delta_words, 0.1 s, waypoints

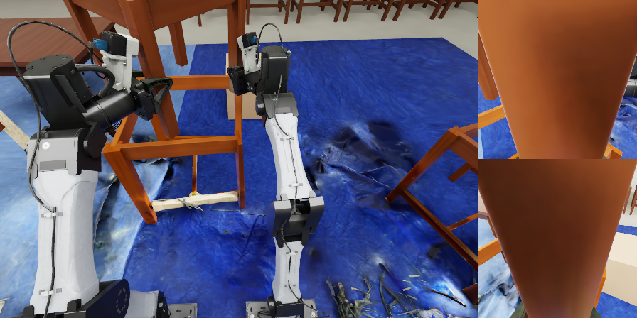R -15 328 630, -54 9 84, 84 3 54, 36. L -169 248 437, 58 4 81, 81 5 -58, 35. Camera 879, -1 76 65, 100 1 0

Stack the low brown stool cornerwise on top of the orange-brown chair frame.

R right 6 up 13 away 3 tipaway 3 cw 4 tipright 1 close 36 L left 6 down 7 away 10 tipnear 1 tipleft 1 close 35
